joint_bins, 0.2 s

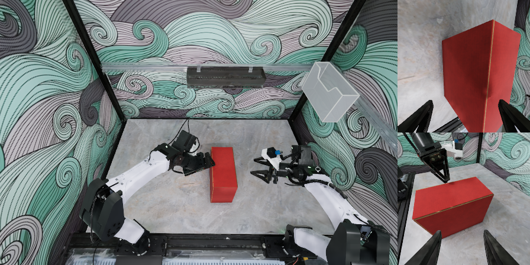R joints -3 67 43 -29 -62 -48, 265 -169 210, 34 87 -37, 93 -37 -3, 59. L joints -35 85 66 -39 19 -46, 277 48 180, 23 -57 -79, 3 -81 59, 90. Camera -122 68 884, 65 1 -76, 1 -100 0

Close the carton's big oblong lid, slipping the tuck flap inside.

127 128 131 123 130 125 164 151 117 133 95 126 161 246
